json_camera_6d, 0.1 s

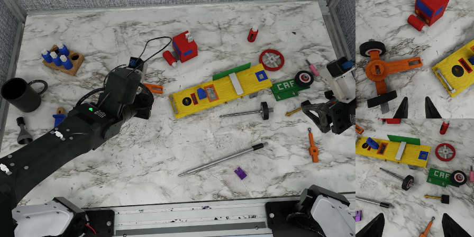R 330 -37 636, -35 -23 91, 84 -50 20, 71. L -96 -65 755, 25 -32 91, 96 21 -19, 22. Camera 790, -1 -38 -93
{"right": {"position": [0.330, -0.037, 0.636], "rotation": [-0.403, -0.836, -0.371, 0.845, -0.496, 0.200], "gripper": 0.071}, "left": {"position": [-0.096, -0.065, 0.755], "rotation": [0.133, -0.922, -0.364, 0.959, 0.213, -0.188], "gripper": 0.022}}

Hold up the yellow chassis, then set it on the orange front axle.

{"right": {"position": [0.330, -0.037, 0.636], "rotation": [-0.403, -0.836, -0.371, 0.845, -0.496, 0.200], "gripper": 0.071}, "left": {"position": [-0.065, -0.076, 0.748], "rotation": [0.306, -0.895, -0.326, 0.895, 0.387, -0.222], "gripper": 0.021}}
